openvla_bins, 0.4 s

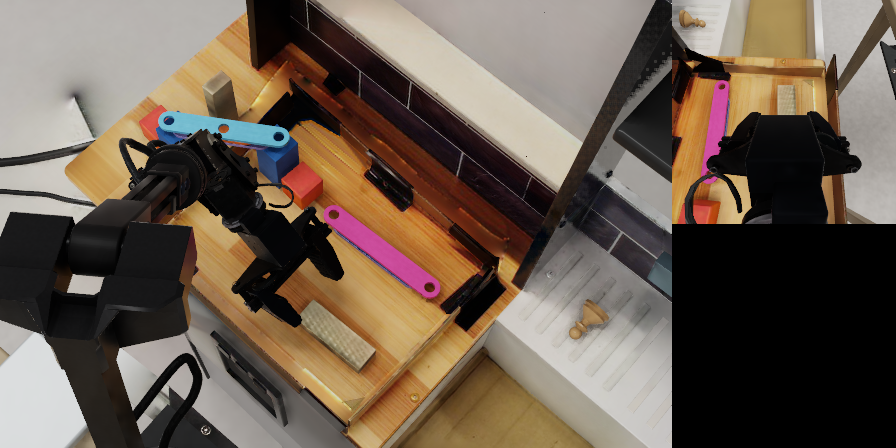R -25 58 841, 53 70 47, -65 70 -30, 49. Camera 857, 0 -39 -92

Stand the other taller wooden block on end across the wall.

133 140 136 127 129 127 221
